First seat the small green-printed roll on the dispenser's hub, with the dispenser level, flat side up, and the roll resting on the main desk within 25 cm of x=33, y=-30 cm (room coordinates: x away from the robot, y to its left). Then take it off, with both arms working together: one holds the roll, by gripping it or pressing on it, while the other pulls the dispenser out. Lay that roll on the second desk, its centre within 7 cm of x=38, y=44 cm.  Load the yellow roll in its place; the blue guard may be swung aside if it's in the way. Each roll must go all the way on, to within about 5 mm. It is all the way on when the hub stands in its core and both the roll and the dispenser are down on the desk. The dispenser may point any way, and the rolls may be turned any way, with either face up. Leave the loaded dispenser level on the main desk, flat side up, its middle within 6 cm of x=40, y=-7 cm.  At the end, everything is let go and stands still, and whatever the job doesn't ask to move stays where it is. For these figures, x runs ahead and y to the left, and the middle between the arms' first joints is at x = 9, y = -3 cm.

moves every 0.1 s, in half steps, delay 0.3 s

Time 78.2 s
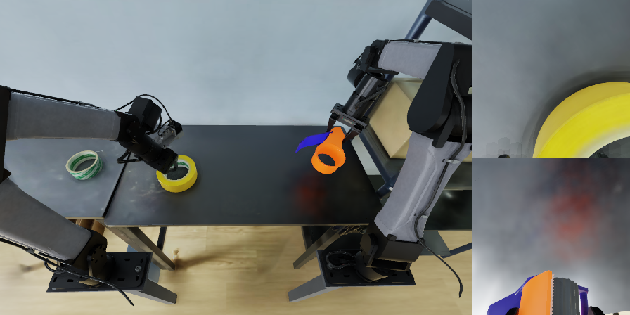C551 R579615362476595481580508441045 L447635347518594529586499449055

L495502504
L495500504
L497500502
L497500502
L497502502
L497502502
L497502502
L497502502
R488498501503504500490 L496504501
R477498502503508500490 L495504496
R450496506507520500490 L494506495498498501460
R423490513514528499490 L495506494498500501460
R412482519520530500490 L496502498501500502464
R419470524524530500490 L496502498501500502476
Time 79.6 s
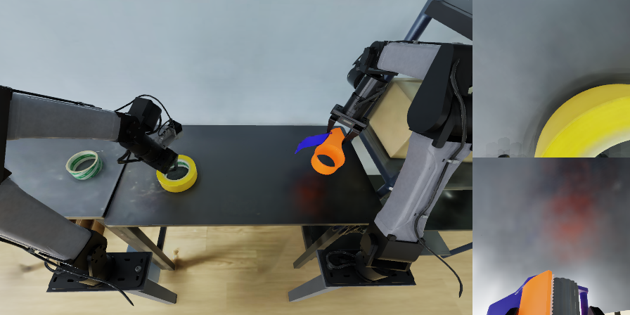C551 R578617361476595479578507438045 L447636347518594529586499449037

R448468527523526501490 L499496498501500502477
R472474525518520502490 L500488497501500502477
R484480522516512501490 L509464499
R487482517514508502490 L517440500
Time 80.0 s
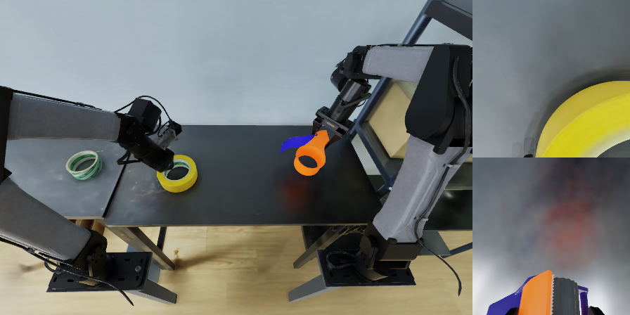C551 R567616361475596486571508430045 L447636347518594529586499449025

R488482514512504503490 L535422504
R488480511512502503490 L559404514
R488478511514500502490 L558412519508498497490
R488478511514500502490 L566432519506496495490
